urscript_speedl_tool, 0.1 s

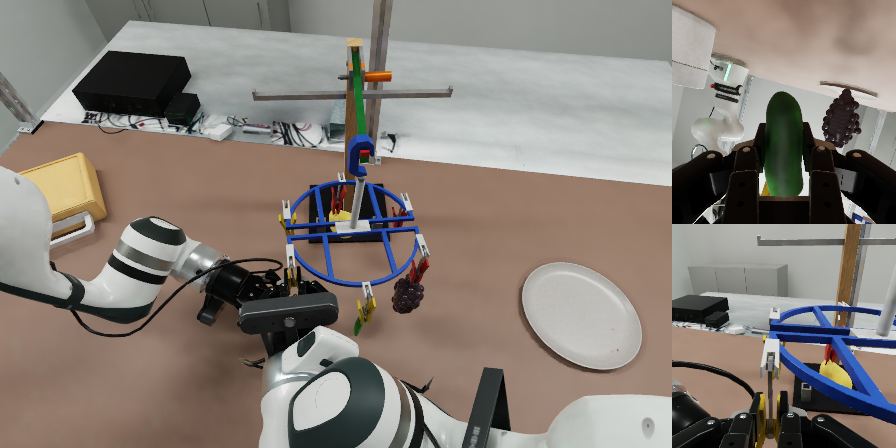R -76 562 282, -12 35 93, 99 0 13, 18. L -90 699 265, 89 27 -37, 30 26 92, 32. Camera 839, 0 82 57, 100 0 0

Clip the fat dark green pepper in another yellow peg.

speedl(in_tool([0.000, 0.000, 0.000, 0.00, 0.00, 0.00]), a=5) # right
rq_move(254) # right
speedl(in_tool([-0.028, -0.008, -0.014, 0.00, 0.00, 0.00]), a=5) # left
rq_move(255) # left
